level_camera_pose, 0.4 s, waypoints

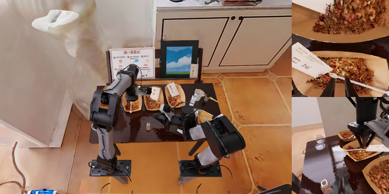R 34 836 400, -93 18 32, 34 5 94, 6. L -88 882 541, 9 99 9, 8 8 -99, 18. Camera 940, -2 85 53, 100 2 0
R509709350407518532534505594006 L478720385509599509508508401018

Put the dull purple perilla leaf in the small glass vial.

R506707348405514528529499596002 L476723384502600505507505400019
